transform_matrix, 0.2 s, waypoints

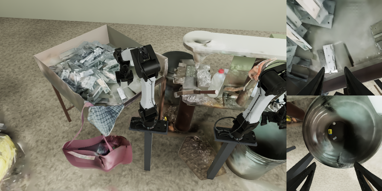R 106 -448 -3, 14 -1 -99, -11 -99 -1, 94. L 240 419 72, 10 12 -99, 37 -93 -8, 49. Camera -635 168 909, 68 10 -72, 15 -99 0
right matrix: 0.984 -0.106 0.141 0.106 -0.105 -0.994 -0.008 -0.448 0.141 -0.007 -0.990 -0.003; gripper: 0.094
left matrix: 0.924 0.368 0.102 0.240 0.355 -0.927 0.123 0.419 0.140 -0.078 -0.987 0.072; gripper: 0.049

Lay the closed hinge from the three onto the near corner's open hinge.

right matrix: 0.984 -0.105 0.140 0.106 -0.105 -0.994 -0.007 -0.447 0.140 -0.008 -0.990 -0.003
left matrix: 0.987 0.125 0.104 0.267 0.122 -0.992 0.040 0.393 0.108 -0.027 -0.994 0.079
